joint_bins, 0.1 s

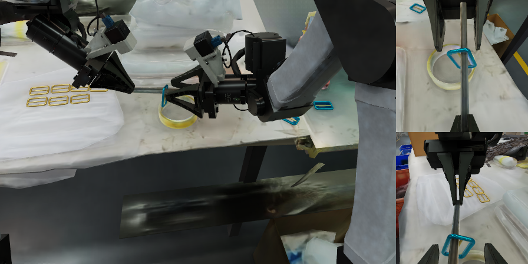R joints 15 120 52 45 -64 -19, 383 25 85, 17 97 -18, 98 -18 -4, 45. L joints 2 131 102 -77 51 110, 392 118 81, -15 -78 -61, -98 17 1, 7. Camera -74 -12 484, 66 -2 -75, 0 -100 3

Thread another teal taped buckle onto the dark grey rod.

115 121 127 106 120 113 128 128 128 128 128 128 128 0
